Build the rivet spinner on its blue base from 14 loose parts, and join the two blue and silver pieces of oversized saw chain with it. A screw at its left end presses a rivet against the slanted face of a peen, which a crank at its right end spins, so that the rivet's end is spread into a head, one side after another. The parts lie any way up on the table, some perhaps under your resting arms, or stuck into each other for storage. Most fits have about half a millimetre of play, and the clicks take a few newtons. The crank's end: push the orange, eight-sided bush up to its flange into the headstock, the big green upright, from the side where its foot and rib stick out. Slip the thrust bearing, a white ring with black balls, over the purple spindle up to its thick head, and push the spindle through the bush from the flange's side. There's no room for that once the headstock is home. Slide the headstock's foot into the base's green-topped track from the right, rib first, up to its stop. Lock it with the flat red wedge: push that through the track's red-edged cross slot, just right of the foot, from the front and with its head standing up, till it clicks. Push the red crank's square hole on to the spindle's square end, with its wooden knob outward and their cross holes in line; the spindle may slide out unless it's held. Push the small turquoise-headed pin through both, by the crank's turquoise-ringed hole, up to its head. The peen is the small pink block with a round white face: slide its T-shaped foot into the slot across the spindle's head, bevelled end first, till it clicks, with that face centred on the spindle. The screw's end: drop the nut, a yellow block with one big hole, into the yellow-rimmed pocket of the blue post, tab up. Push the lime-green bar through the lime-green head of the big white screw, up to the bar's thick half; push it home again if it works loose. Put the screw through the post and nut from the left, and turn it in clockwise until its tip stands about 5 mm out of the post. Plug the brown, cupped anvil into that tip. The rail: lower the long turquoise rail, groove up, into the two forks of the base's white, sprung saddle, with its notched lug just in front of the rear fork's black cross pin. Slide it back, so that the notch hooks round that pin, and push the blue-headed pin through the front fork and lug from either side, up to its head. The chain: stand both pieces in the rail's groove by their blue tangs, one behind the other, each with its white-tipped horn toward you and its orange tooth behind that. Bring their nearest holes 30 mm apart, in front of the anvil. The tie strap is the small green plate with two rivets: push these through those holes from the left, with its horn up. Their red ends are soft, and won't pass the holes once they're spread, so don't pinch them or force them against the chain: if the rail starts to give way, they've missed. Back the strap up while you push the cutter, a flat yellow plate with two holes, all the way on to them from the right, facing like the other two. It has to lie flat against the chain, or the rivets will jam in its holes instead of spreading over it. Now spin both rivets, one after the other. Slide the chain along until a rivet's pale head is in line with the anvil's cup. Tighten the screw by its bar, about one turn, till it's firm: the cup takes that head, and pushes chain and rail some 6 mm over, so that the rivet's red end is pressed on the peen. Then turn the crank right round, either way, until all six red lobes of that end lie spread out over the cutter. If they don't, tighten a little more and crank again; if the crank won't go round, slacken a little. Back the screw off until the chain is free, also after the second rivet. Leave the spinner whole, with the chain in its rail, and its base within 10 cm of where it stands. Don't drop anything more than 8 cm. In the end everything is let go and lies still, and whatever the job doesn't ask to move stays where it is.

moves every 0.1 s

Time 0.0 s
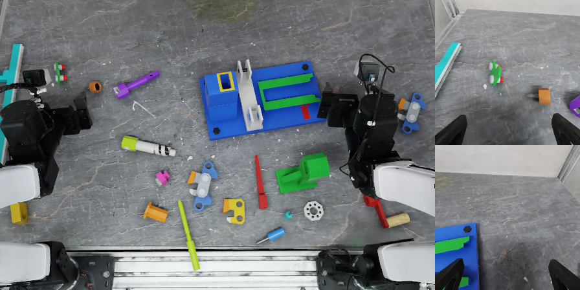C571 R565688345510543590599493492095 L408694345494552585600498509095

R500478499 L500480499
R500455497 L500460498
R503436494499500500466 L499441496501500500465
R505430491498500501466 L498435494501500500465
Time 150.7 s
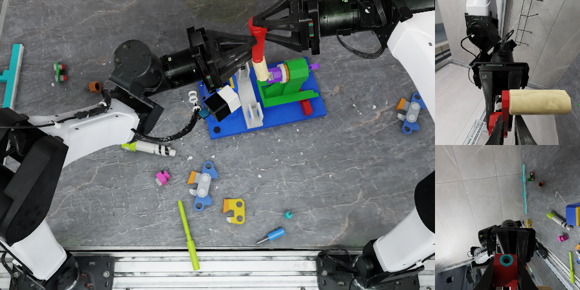C571 R508632344404527504527595487022 L510635338595478521526595484014

L505493500503499499500
L504493500
L502494501502499499493
L500497501501499500493
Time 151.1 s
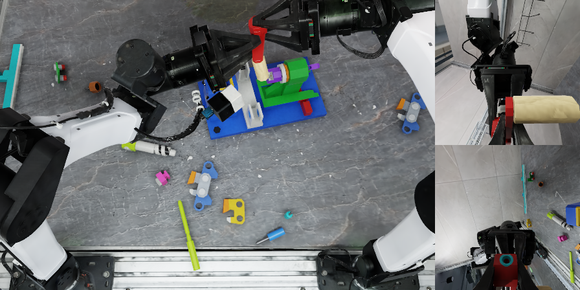C571 R508632344404527504527595487022 L511634337595477521527595486008

hold
hold
hold
hold
L500499501500500500490
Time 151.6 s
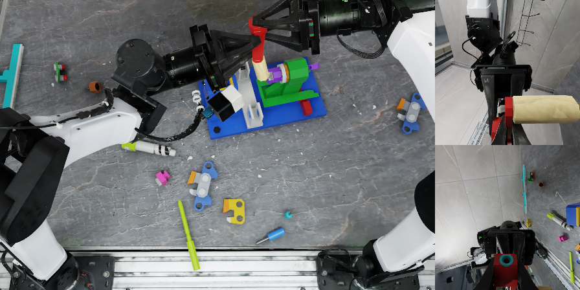C571 R508632344404527504527595487022 L511634337595477521527595486006

hold
hold
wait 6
R500501499500500500514
R500501499500500500514
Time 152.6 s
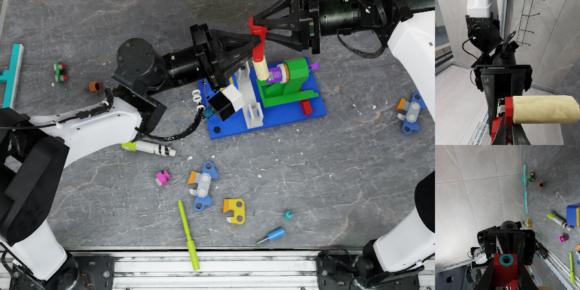C571 R509632344404527504526596487028 L511634338595477521526595486005

R499501499500500500513
hold
L499498498
L499498498
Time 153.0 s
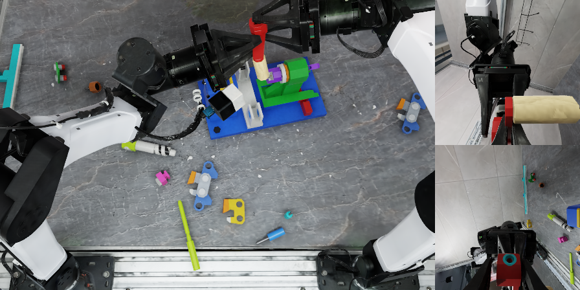C571 R509632345404527504526596488034 L511634338595477522526595485005

R500502499 L499498498
R500502499 L499498498
R511498498 L499498498
R522494498 L499499498
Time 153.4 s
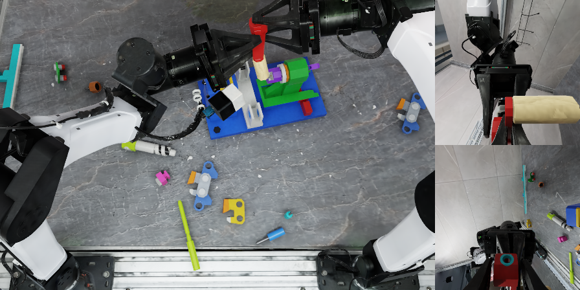C571 R509632344404527503527596487034 L511634338595477522526595486005

R529491497 L500499499
R531488498
R522494497
R511501496497498501500
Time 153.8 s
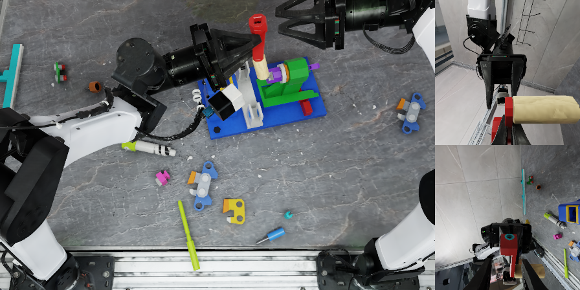C571 R518628344404528506527596489034 L511633338595476521527595486005

R504503496497498501500
R502501498498498502500
hold
hold
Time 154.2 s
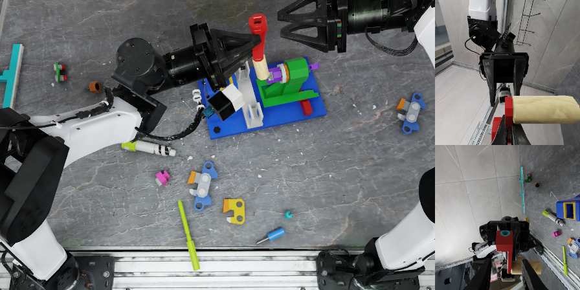C571 R518629343404528505528595488034 L511633338595476521527595486005

hold
hold
hold
R500498500 L500502500492499500496
